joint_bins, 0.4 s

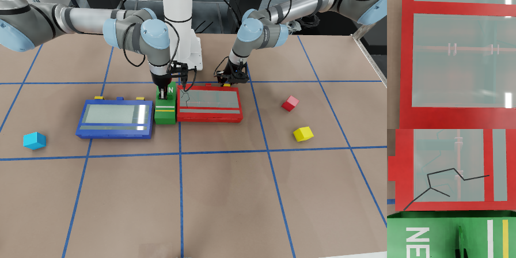R joints 24 -50 100 -99 106 -17, 359 -69 91, -1 -3 -100, 100 -2 -1, 4. L joints -18 -101 -113 -104 -104 -77, 260 236 41, -2 -6 -100, -2 -100 6, 37. Camera 803 7 704, -41 7 -91, 5 100 5

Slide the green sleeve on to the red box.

127 132 124 128 127 129 0 128 128 128 128 128 128 1
